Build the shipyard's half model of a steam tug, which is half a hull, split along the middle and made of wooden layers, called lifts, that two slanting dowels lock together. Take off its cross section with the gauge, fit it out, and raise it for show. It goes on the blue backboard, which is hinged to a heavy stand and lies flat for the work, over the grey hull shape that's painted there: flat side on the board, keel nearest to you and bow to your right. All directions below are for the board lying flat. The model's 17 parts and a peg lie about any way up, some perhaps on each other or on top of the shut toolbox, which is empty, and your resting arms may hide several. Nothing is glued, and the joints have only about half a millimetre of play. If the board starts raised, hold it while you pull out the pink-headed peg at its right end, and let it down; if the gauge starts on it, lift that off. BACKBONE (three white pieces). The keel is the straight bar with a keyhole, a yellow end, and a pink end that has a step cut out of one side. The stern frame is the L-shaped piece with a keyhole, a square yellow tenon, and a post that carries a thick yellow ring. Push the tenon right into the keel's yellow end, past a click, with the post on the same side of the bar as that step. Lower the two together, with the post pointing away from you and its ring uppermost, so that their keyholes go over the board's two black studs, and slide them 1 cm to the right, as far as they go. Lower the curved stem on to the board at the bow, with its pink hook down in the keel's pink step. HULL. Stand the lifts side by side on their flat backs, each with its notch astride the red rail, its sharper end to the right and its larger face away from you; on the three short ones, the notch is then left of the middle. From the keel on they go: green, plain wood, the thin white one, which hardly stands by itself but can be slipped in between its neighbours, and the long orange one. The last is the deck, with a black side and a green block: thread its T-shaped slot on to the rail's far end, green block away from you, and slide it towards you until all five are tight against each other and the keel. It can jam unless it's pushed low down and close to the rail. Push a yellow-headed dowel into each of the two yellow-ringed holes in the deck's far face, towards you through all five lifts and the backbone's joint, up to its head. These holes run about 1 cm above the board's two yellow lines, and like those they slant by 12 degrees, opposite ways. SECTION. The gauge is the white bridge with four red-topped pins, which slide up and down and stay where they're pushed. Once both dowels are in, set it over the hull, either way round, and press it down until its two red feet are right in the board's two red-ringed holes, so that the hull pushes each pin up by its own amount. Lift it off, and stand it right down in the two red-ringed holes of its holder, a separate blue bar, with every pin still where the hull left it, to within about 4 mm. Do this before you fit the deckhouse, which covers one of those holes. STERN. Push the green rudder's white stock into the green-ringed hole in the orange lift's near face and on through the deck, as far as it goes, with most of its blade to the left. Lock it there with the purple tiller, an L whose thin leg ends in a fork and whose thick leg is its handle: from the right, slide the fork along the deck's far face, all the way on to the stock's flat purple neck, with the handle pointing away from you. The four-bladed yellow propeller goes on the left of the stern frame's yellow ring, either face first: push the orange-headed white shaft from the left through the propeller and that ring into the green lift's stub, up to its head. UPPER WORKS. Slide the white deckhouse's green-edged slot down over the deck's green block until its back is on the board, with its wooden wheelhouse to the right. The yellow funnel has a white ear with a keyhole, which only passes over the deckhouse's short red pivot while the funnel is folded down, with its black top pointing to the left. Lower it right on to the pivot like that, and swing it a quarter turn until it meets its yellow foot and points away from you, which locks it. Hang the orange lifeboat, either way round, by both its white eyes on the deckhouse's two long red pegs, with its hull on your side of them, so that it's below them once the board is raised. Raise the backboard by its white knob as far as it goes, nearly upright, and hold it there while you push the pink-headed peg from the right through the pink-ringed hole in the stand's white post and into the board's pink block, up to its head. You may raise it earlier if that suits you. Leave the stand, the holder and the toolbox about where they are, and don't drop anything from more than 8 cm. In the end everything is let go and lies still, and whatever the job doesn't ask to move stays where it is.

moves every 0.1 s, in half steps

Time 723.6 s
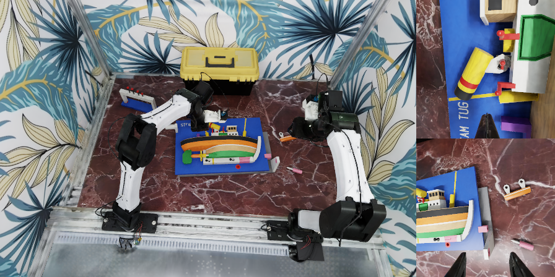C560 R573693363480588544596525493043 L493729391524596517505516401000

L510542505
L510544503
L510546501
L508540497
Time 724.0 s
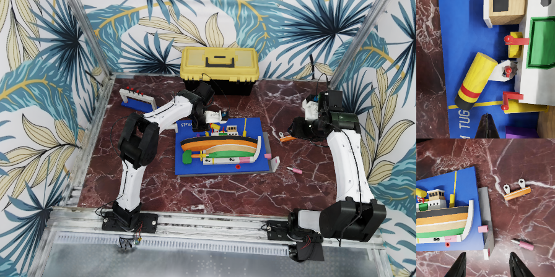C560 R573693363480588544596525493043 L494732393525595517505517402000

L504534496
L502530494
L500528494
L504528506
